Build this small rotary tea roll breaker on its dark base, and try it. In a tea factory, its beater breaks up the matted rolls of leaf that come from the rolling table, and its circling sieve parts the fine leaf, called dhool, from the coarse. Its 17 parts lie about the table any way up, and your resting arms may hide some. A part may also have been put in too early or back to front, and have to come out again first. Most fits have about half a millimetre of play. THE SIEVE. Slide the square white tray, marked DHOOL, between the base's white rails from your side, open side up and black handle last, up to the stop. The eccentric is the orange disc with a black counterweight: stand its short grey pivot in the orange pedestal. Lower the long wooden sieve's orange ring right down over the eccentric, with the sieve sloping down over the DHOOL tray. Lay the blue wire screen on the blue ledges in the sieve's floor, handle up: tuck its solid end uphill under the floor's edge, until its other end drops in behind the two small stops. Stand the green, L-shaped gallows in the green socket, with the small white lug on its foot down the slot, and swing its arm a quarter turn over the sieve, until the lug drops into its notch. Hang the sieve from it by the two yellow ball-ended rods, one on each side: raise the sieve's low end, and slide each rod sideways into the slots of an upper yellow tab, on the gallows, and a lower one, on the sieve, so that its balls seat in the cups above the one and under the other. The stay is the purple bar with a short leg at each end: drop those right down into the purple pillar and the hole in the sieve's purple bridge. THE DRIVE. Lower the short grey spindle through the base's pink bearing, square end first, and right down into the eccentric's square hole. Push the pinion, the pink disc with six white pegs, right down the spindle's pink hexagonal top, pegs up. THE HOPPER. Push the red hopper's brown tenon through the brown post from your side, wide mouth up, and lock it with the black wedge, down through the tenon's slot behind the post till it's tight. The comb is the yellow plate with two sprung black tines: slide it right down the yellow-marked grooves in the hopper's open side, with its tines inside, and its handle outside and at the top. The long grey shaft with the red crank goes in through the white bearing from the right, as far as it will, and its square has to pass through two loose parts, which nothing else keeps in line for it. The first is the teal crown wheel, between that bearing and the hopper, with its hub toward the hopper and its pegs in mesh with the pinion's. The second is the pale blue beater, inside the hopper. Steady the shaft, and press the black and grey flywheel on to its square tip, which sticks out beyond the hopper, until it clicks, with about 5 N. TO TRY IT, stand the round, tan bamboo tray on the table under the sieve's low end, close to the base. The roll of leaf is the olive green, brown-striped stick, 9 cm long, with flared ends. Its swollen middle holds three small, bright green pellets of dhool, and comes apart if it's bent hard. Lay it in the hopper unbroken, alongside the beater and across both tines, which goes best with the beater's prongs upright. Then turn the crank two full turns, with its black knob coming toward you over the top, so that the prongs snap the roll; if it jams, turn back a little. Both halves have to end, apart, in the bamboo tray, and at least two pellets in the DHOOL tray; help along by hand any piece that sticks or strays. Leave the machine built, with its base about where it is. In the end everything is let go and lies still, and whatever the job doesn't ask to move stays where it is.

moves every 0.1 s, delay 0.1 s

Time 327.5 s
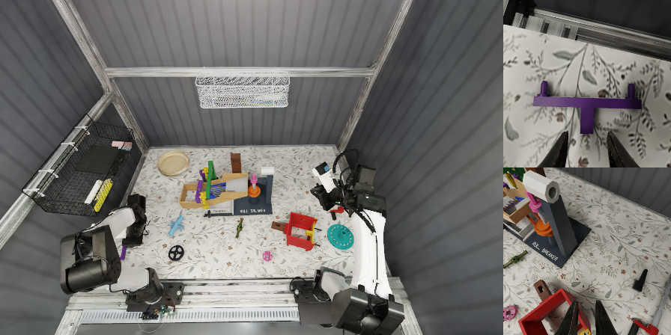C551 R556661349455564562581500558016 L372717320451586488477500597035

L495513498
L495512498
L495513497
L496511497
L498508497
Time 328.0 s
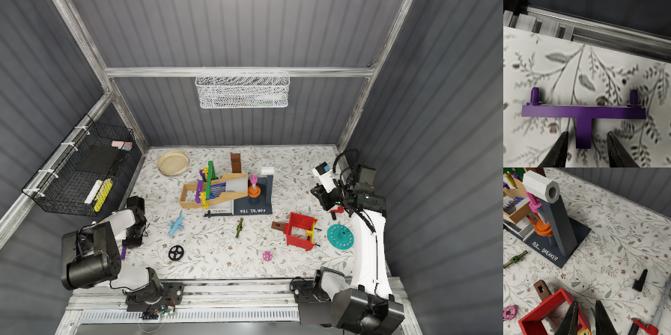C551 R556661349455564562581500558016 L370721320450586489477500597035

L500506497
L500505497
L501505496
L501505496
L501504496
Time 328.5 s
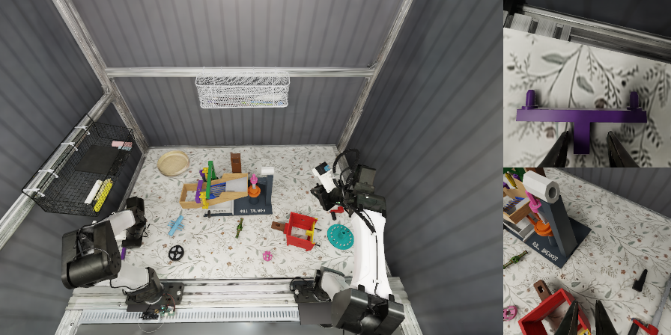C551 R556661349455564562581500558016 L370721320450586489478500598035

L500502498
hold
L500501500500500500464
L501501500500500500464
L501501500500500500484
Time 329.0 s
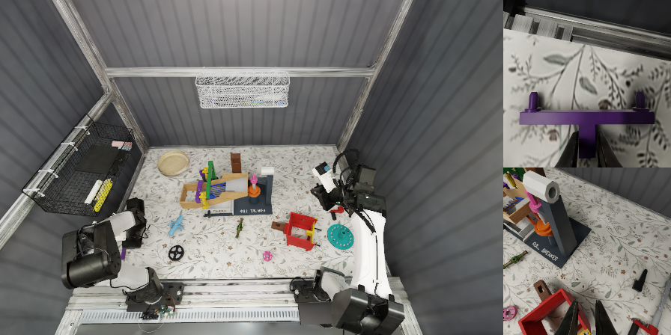C551 R556661349455564562581500558016 L369722320450586489479501598014

L501501500500500500487
L501501500500500500487
L501501500500500500487
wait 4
L501489499
L501478499
L503470498500500498490
L504464501
L509471502503500495490
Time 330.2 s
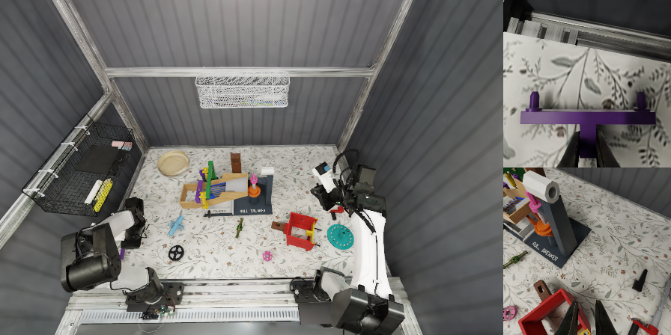C551 R556661349455564562581500558016 L370717319450586488479501598013

L515482499502501492490
L521490497502501490490
L523491499503501489490
L525490501504501489490
L526490501504501488490
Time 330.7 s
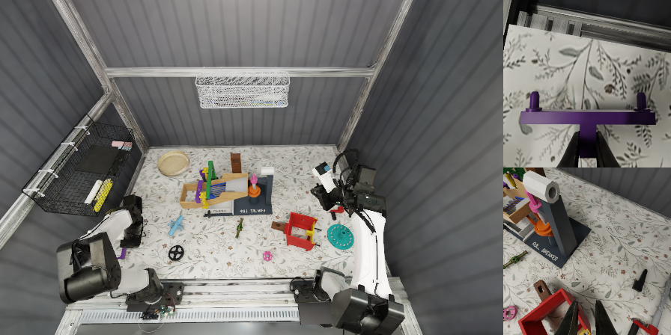C551 R556661349455564562581500558016 L375715318458590489481503598013

L527490502505501488490
L528489502505501488490
L530488503505501487490
L531487503505500487490
L532486504505500486490
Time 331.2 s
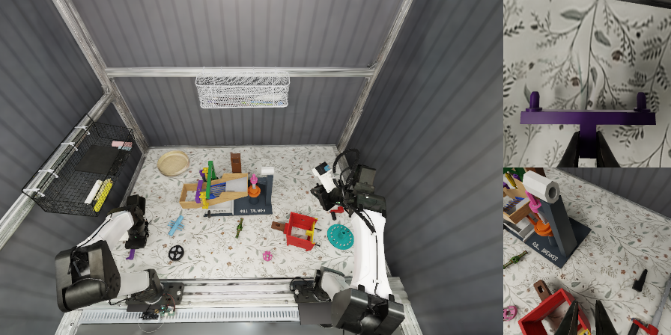C551 R556661349455564562581500558016 L384714317469595492484503599013

L532484505505500486490
L533483506505500486490
L534482506505500486490
L537480506505500485490
L539478506505500484490
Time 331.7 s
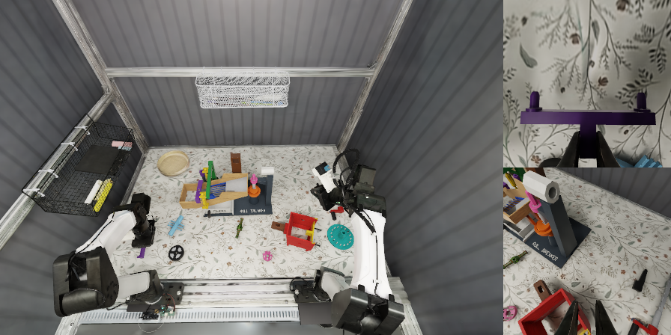C551 R556661349455564562581500558016 L396712319485599496487502599013

L543475508505500482490
L546473509505500480490
L548470511504500479490
L548468512504500478490
L547467512504500479490
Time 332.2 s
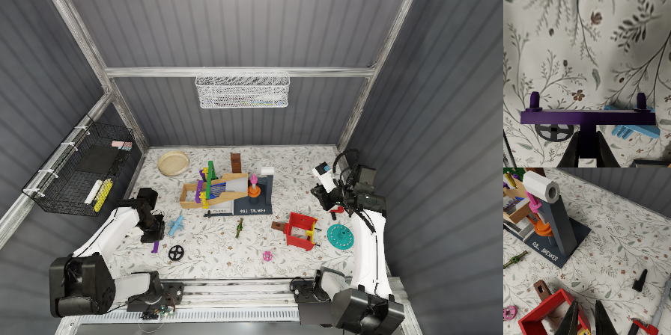C551 R556661349455564562581500558016 L411705323505600501490499600013

L551463514504500476490
L556458517503501473490
L555453521503502471490
L552452522503502471490
L545453520503502472490
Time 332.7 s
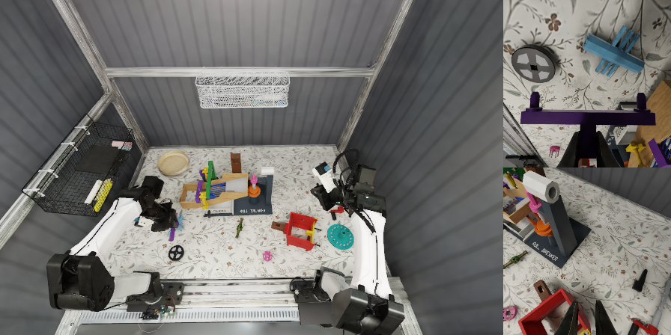C551 R556661349455564562581500558016 L426694331529596506492496600013

L541454518502502473490
L535454518502503474490
L531455518503503475490
L526455517503503476490
L522455516504504476490
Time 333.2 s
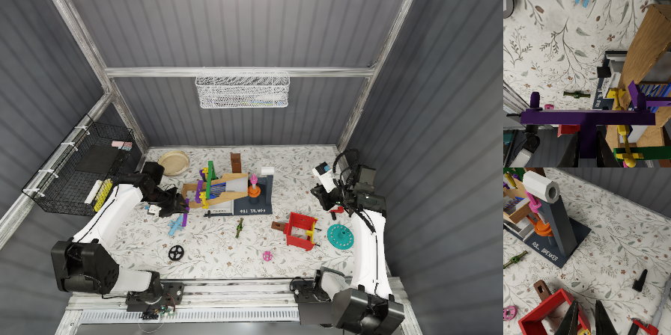C551 R556661349455564562581500558016 L438681341555583508493495600014

L517456516504504477490
L515456515505505477490
L512457514505505477490
L510457513505505477490
L507458513505505477490
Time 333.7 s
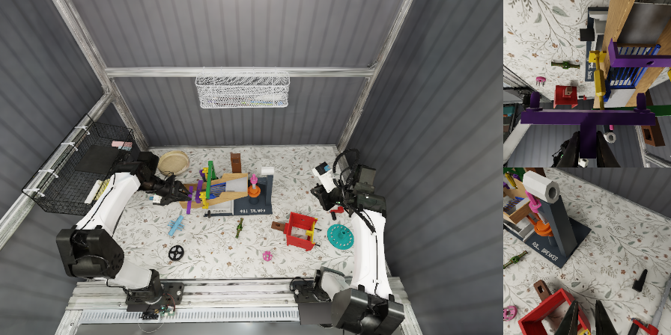C551 R556661349455564562581500558016 L441672349570571509494493600014

L505458512506505476490
L504466516505505479490
L504474520505504482490
L506485528504504487490
L506492533504503490490
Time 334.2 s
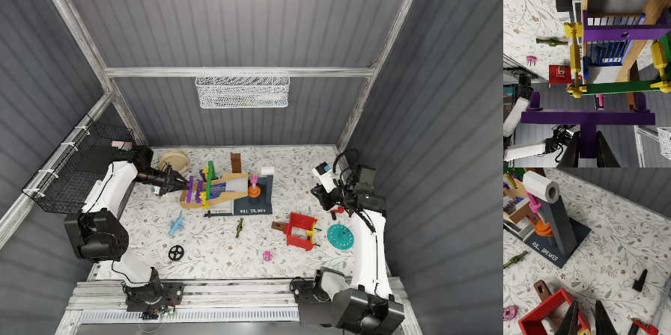C551 R556661349455564562581500558016 L440666358582557508496492600014

L505492528504502492490
L505494530504501493490
L504494533505500493490
L504492532505500494490
L505494530505500494490
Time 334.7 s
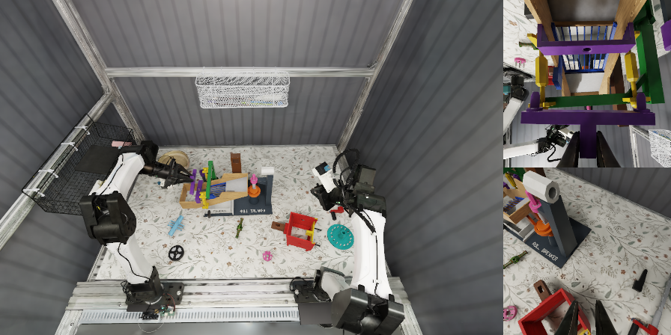C551 R556661349455564562581500558016 L440672371584554507497492600014

L505494526504500494490
L506493525504500494490
L506492522503501494490
L507489514502501494490
L507489508502501494490
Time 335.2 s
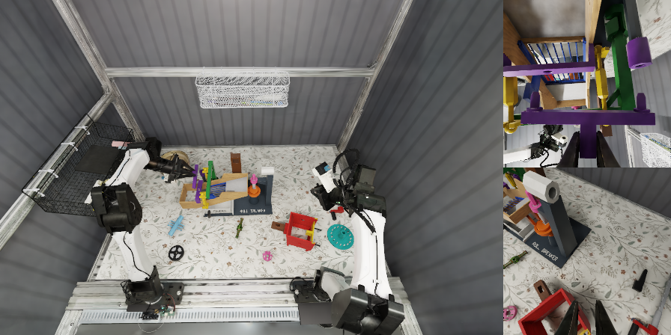C551 R556661349455564562581500558016 L439676381584554509496490599014

L508490502502501494490
L508492501502501494490
L508495501502501494490
L508497501502501494490
L508497501502501494490
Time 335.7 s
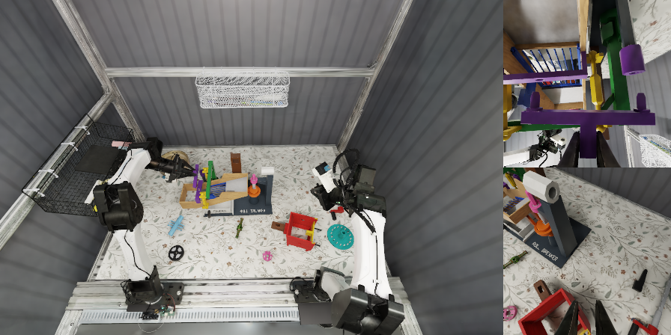C551 R556661349455564562581500558016 L439678381584554509496490599014

L508495501502501494490
L508492501502501494490
L508489501502501494490
L508488500501501494490
L508488500501501494490
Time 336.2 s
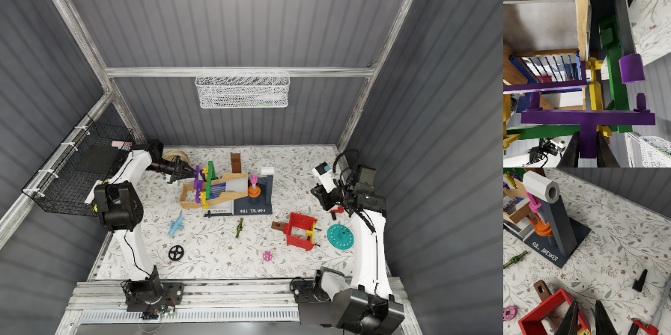C551 R556661349455564562581500558016 L439680381583554509496489599014

L508488500501501494490
L507489500501501495490
L505491500500500496490
L502493500
L500495501
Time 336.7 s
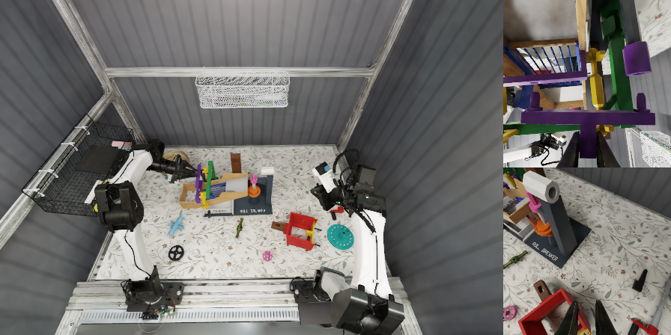C551 R556661349455564562581500558016 L441678381586550508497489599014

L499497501
L499497501
hold
hold
hold
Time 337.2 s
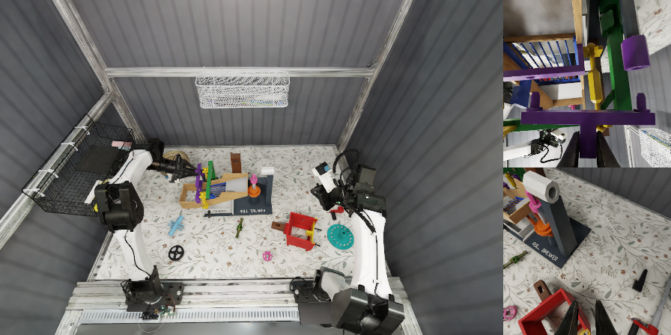C551 R556661349455564562581500558016 L441677381587549509496489599014

hold
L500504498
L500506498498501500490
L500507498
L500509498
L500511499
L500510500
L500509500
L500510500
L500509499
L500509499
L500509499
L500508500
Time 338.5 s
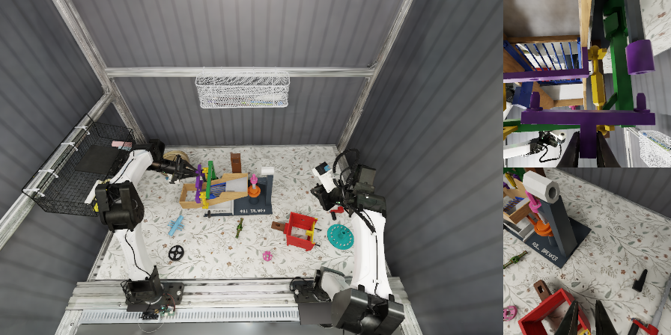C551 R556661349455564562581500558016 L441679381587549507496491600014

L500505501
L500503501
hold
hold
hold
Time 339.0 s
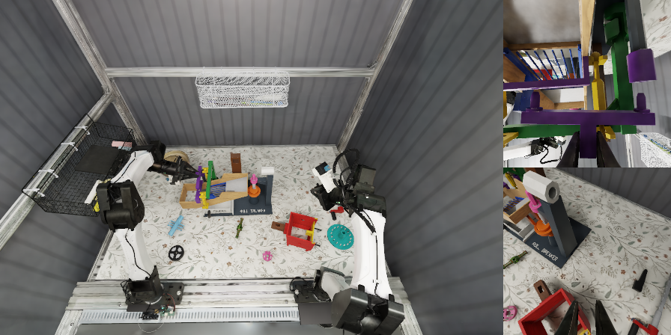C551 R556661349455564562581500558016 L441680381587549507497491600014

L500500500
L500502500
L500504500
L500505500
L500505500
L499505500
L499503500
